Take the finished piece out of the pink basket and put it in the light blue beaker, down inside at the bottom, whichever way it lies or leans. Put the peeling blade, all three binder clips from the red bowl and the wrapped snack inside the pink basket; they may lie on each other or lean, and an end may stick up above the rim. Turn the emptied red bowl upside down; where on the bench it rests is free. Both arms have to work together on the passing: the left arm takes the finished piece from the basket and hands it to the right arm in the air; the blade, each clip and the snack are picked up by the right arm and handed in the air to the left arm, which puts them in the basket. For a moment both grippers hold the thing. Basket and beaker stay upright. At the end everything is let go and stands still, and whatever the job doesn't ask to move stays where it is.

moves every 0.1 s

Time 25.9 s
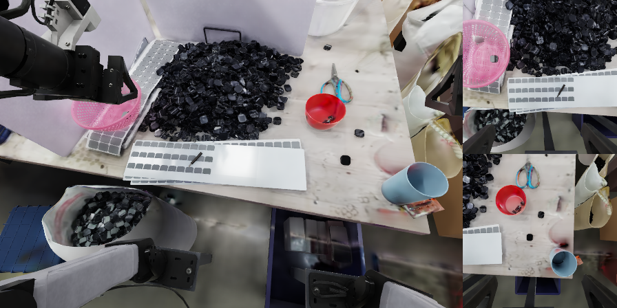C564 R579562297508588547599498487092 L441566311507590544599499487092

L495505506498492498460
L489511513495484495460
L481520524492471492471
L473525532490460490491
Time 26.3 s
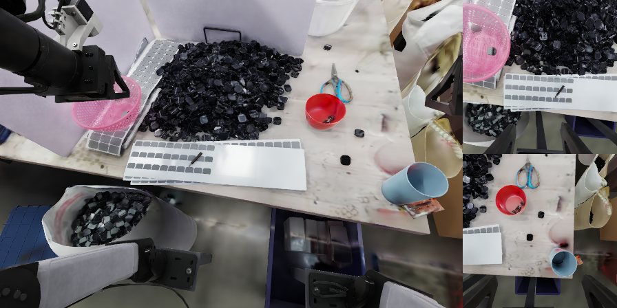C564 R579562297508588547599498487092 L439571315506593536600493501047

L467525537491451491500
L465522540494447492500
L464519540496445494500
L463519539497444495500
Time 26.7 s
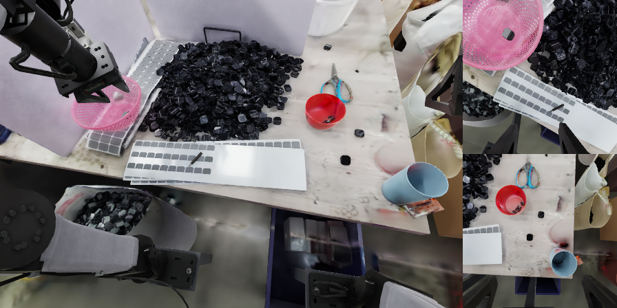C564 R579562297508588547599498487092 L431582326499597525587488548045

L462520539498443497500
L461522538498442499500
L461523537498441501500
L460525536498441502500
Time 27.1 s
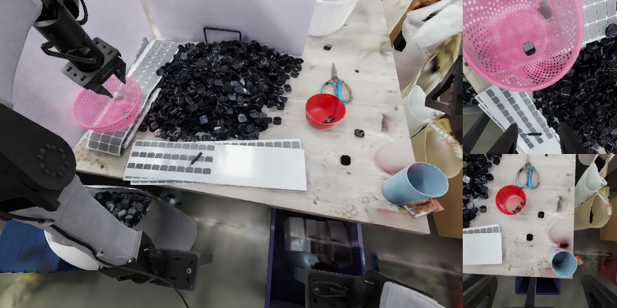C564 R579562297508588547599498487092 L422590340490598518550489586045

L462532528496452503500
L465539518493463502500
L471537507491477502500
L476532503491486501500
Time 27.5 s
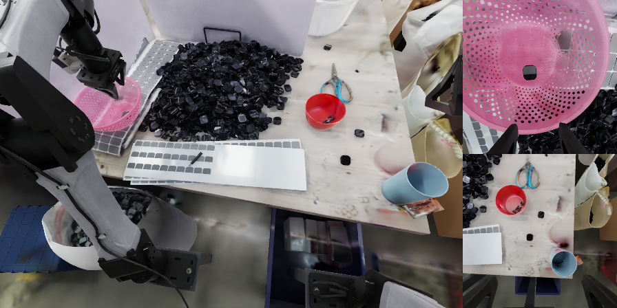C564 R579562297508588547599498487092 L413603350486599509520494598045

L482523499492492501500
L486516498493495502500
L489511495494496502500
L490508494494496502500
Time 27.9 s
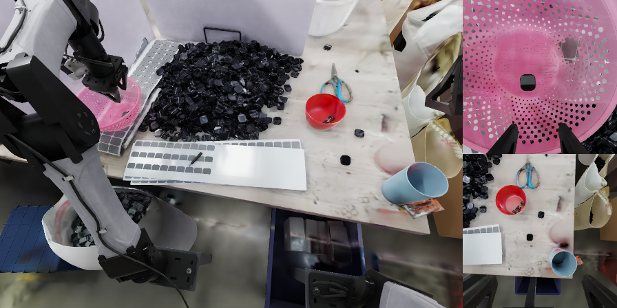C564 R579562297508588547599498487092 L411608351486599506517496598045

L491505492495497502500
L491503492495497502500
L492502491495497502500
L492502491495497502500
L492502491495497502500
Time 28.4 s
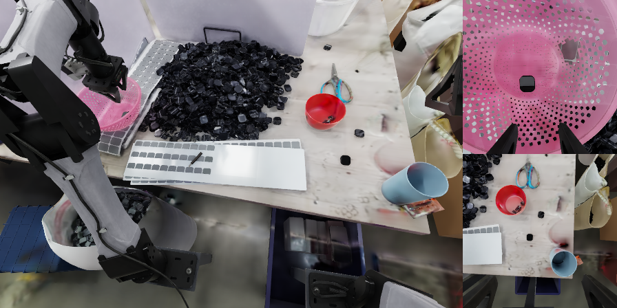C564 R579562297508588547599498487092 L410609352486599506517496599045

L492503491495497502500
L494503491495497502500
L496502493496498501500
L499501496
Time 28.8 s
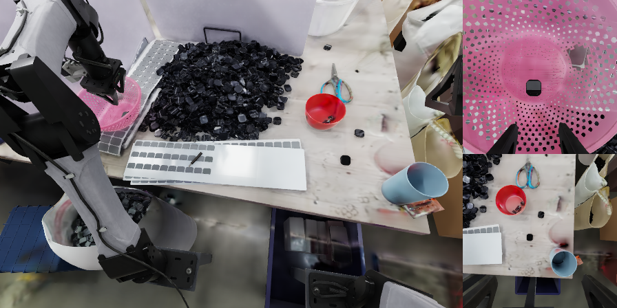C564 R579562297508588547599498487092 L409610350485599502514500599045

L500500498
hold
hold
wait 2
L497509499
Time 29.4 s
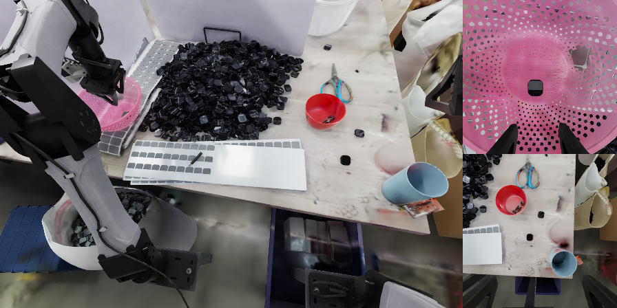C564 R579562297508588547599498487092 L409610350485599501514501599045

L493518498
L489531498
L486536502503502501500
L489530508506503501500
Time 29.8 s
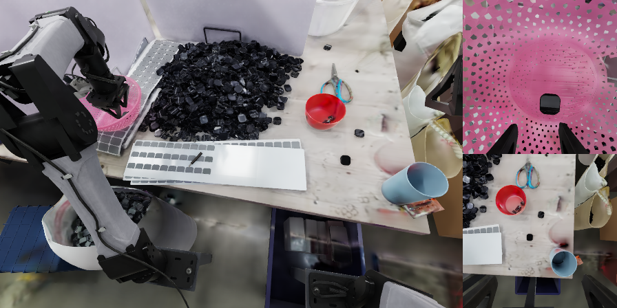C564 R579562297508588547599498487092 L406622345487599493512508599045

L493522513508504502500
L496511516510504502500
L498508515509504502500
L499506513508504502500
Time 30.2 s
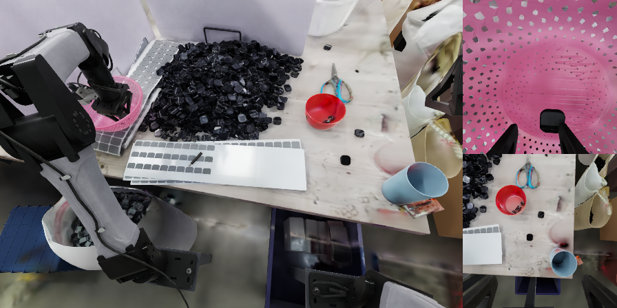C564 R579562297508588547599498487092 L405627345486599495512507599045

L499506512507503501500
L499506512506503501500
L499507512506503501500
L499507512506503501500
L499507512506503501500
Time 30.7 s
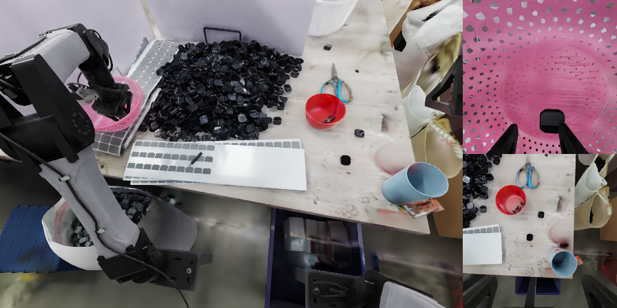C564 R579562297508588547599498487092 L405627345486599496512506599044

L499507512506503501500
L499506512506503501500
L499506512506503501500
L499506512506503501500
L499506512506503501500
L499506512506503501500
L499506512505503501474
L499506512505503501474
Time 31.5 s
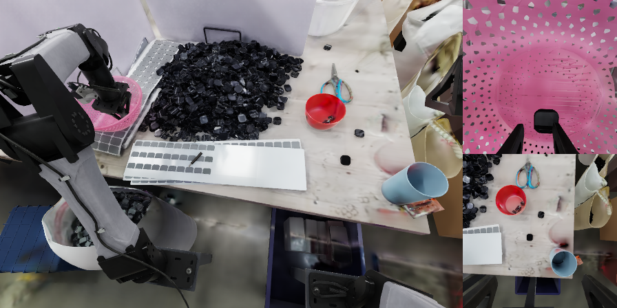C564 R579562297508588547599498487092 L404627347485599499512503599026

L500506508504503501487
L501507504502503500500
L501506503501503500500
L502506502
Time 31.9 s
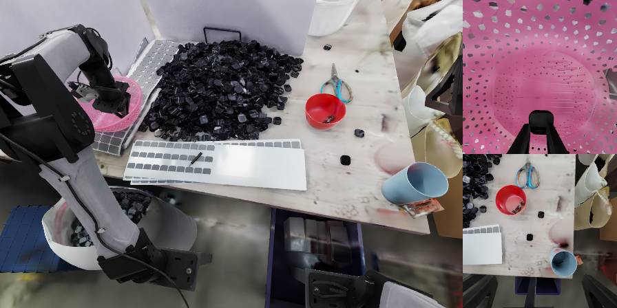C564 R579562297508588547599498487092 L404627347485599500513502599019

L502506502
L502506502
L502506502
L502506502
L502505502
L502506502
L502506502
L502506502
L502503502501502500526
L502500502501502500526
L503497502501502499513
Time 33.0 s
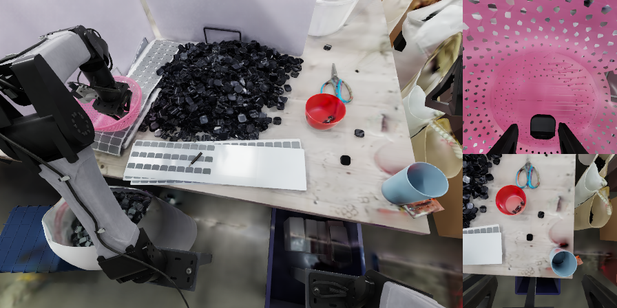C564 R579562297508588547599498487092 L404628347484599500513502599044

L503492503
L503492503
L503492503
L503493503
L503492503
L503492503
L503492503
L503493503
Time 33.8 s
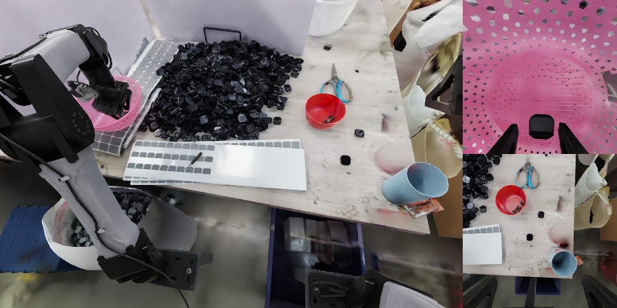C564 R579562297508588547599498487092 L404627348484599500514502599044

L503495502
L503497501
L503498501
L503498501
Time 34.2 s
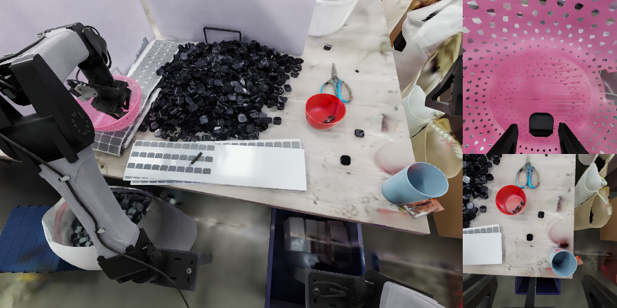C564 R579562297508588547599498487092 L404626348484599500514502599044

L502498501
L502498501
L501498501
hold
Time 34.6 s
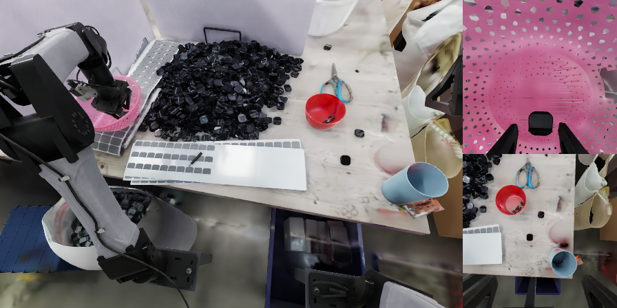C564 R579562297508588547599498487092 L404626348485599501515502599044

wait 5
L500500500
L501501500501501500500
L501504501
L502506501501502500500
L502508501
L501509500
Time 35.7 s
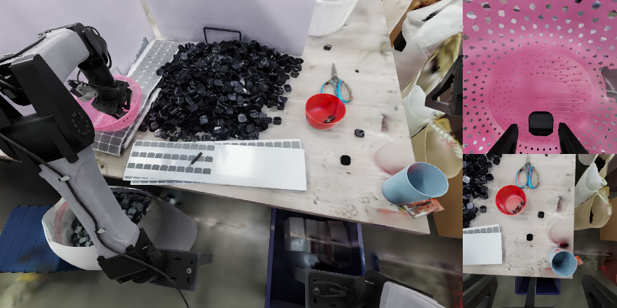C564 R579562297508588547599498487092 L404627348485599500515502599044

L501509501
L501508502
L500506503
L500505503
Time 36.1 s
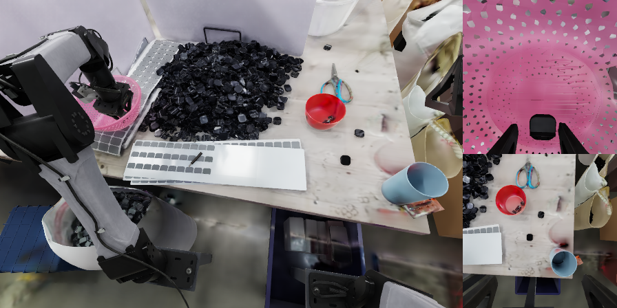C564 R579562297508588547599498487092 L405628347485599500516502599044

L500504503
L501504503
L501504503
L501504502
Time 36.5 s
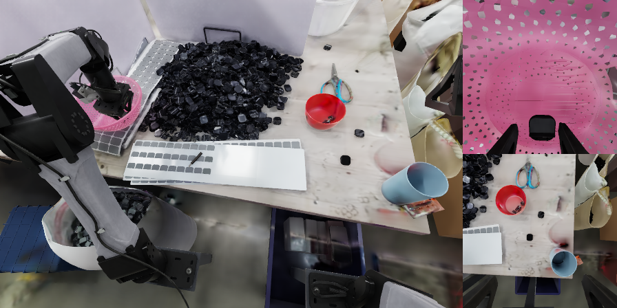C564 R579562297508588547599498487092 L405628348485599501516502599044

L501503502
L501502502
hold
hold
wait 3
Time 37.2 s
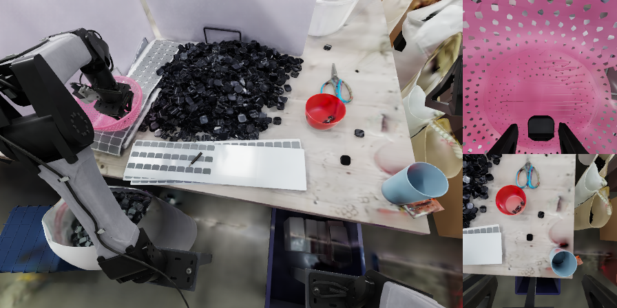C564 R579562297508588547599498487092 L404629348485599502516501599044

hold
L501501499499501500474
L500501499499501500474
L500501498499500500487
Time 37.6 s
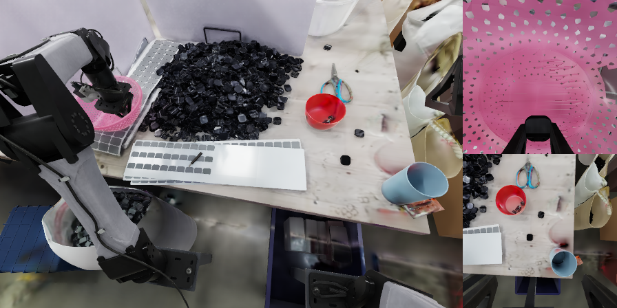C564 R579562297508588547599498487092 L405629349485599503517500599026

L499501497499500500494
L499501497499500500494
L500501497498500500494
L499501497499500500504
L499501497
L500501497
L500500497
L499500497
L500500497
L500500497499500500490
L500500497498500500504
L500500498
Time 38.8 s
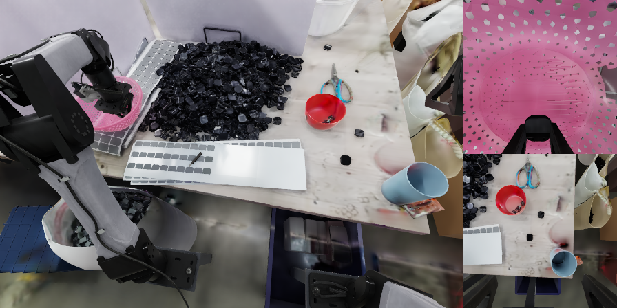C564 R579562297508588547599498487092 L405629349485599503517500599026

L500500498
L500500498
L500500498
L500500498
hold
L499501500500499500490
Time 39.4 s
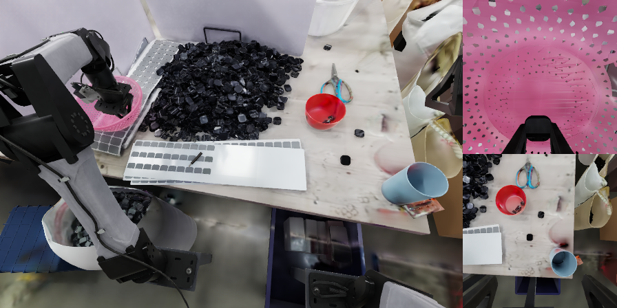C564 R579562297508588547599498487092 L405629348485599501517502599026

L498501502501499500504
L498501504
L498501504
L498501504
L498501504
L499501504
L499501504501500501490
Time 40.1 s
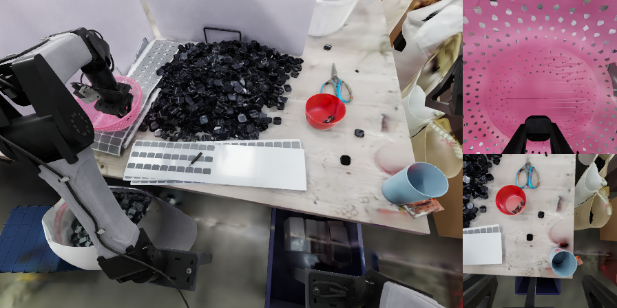C564 R579562297508588547599498487092 L405629347485599501517502599026

L499501503501500500504
L499501503
L499502502
L500502502
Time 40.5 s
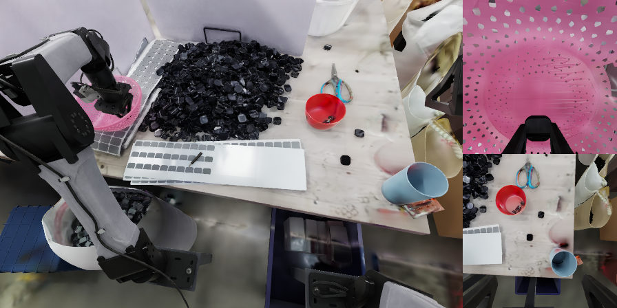C564 R579562297508588547599498487092 L405628348485599501517501599026

R500500500500500500460 L501487501502500501500
R500500500500500500460 L501472500502500501490
R500500500500500500460 L502446498504500501490
R500500500500500500473 L503424494504500502504
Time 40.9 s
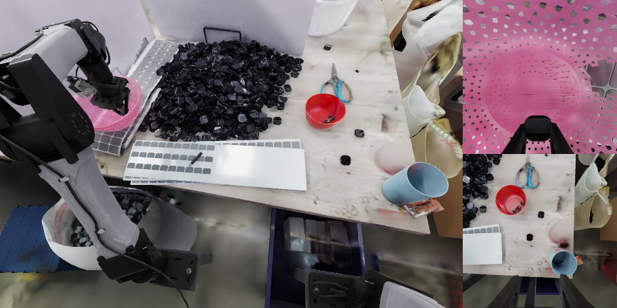C564 R579562297508588547599498487037 L404622350484599504517498598026

R500500500500500500482 L511412485503506500500
L518406478502513498500
R491504502499499504500 L530427469499527495500
R483508503497498508500 L540449465496540491500
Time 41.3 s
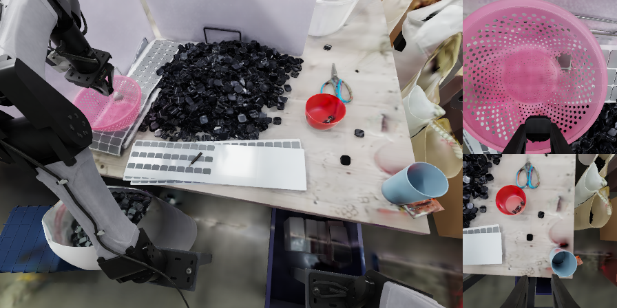C564 R579562297507588547599498487026 L406601349485598510529494595026

R468515506495497516500 L548471463495549489500
R455522508492495522500 L551484466496554488500
R447527508490494527500 L551489470499556488500
R444529506489494529500 L550486474504556487500
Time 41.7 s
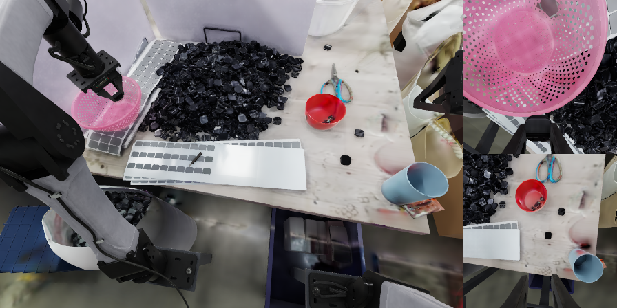C564 R568568301491590542599514493026 L418600340500600506569495572026

R442527505489495530500 L549482477509556487500
R441525505489495531500 L548481479512556487500
R441523506490495531500 L548481482516556487500
R442522509491495531500 L549482484519557487500
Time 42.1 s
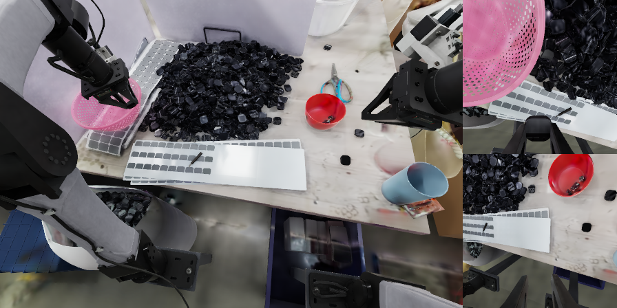C564 R553576302465589530592538495026 L429599333516599505594483529026

R442520511492495531500 L549483484522556487500
R442518513493495531500 L549483485524555487500
R442517513493495531500 L549482485527554487500
R442516513493495532500 L549482486529554487500
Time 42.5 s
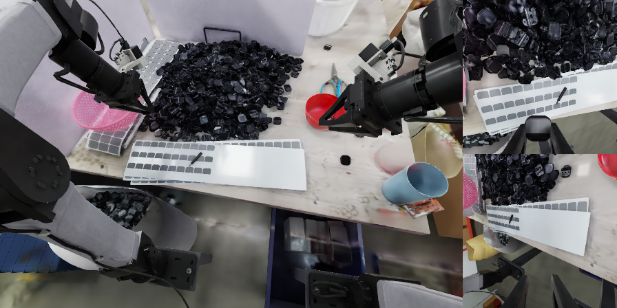C564 R537585304442579519580560495026 L440599328531595508593472477026

R443515513494495532500 L549482485531553487500
R443514513494495532500 L549482485532552487500
R448512512495496527500 L550482484534551487500
R454509511497497522500 L551482484536550486500
